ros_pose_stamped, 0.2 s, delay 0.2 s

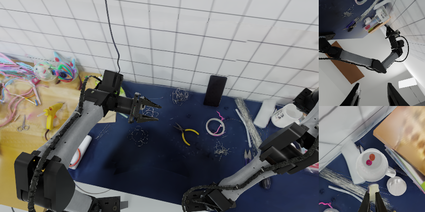R 297 -622 181, 19 -26 -95, -80 -60 0, 10. L 287 -43 256, -22 -95 -23, 75 -31 58, 42. Camera 24 -33 819, 46 -4 -89, -8 -100 0
right_pose: {position: {x: 0.2971, y: -0.6222, z: 0.1805}, orientation: {x: 0.882, y: -0.442, z: 0.144, w: 0.074}}
right_gripper: {position: 0.0097}
left_pose: {position: {x: 0.2865, y: -0.0435, z: 0.2564}, orientation: {x: 0.735, y: 0.272, z: -0.342, w: 0.519}}
left_gripper: {position: 0.0420}

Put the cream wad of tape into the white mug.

right_pose: {position: {x: 0.3137, y: -0.6449, z: 0.1577}, orientation: {x: 0.882, y: -0.441, z: 0.146, w: 0.075}}
right_gripper: {position: 0.0049}
left_pose: {position: {x: 0.2865, y: -0.0432, z: 0.2566}, orientation: {x: 0.734, y: 0.272, z: -0.342, w: 0.519}}
left_gripper: {position: 0.0416}
